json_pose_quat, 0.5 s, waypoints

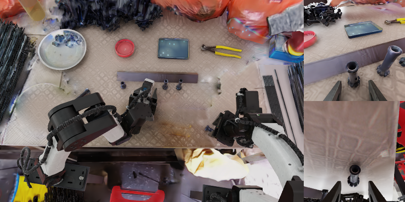R 228 -214 32, 10 36 -93, -96 29 0, 41. L 355 34 16, 93 -18 -31, -20 -98 -3, 42. Camera 8 -14 853, 34 4 -94, 14 -99 1
{"right": {"position": [0.228, -0.214, 0.032], "rotation": [0.150, -0.584, 0.789, 0.114], "gripper": 0.041}, "left": {"position": [0.355, 0.034, 0.016], "rotation": [0.047, 0.805, -0.090, 0.585], "gripper": 0.042}}

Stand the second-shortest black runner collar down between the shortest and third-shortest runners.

{"right": {"position": [0.229, -0.214, 0.017], "rotation": [0.155, -0.586, 0.787, 0.112], "gripper": 0.042}, "left": {"position": [0.316, 0.065, 0.058], "rotation": [0.074, 0.822, 0.049, 0.563], "gripper": 0.049}}
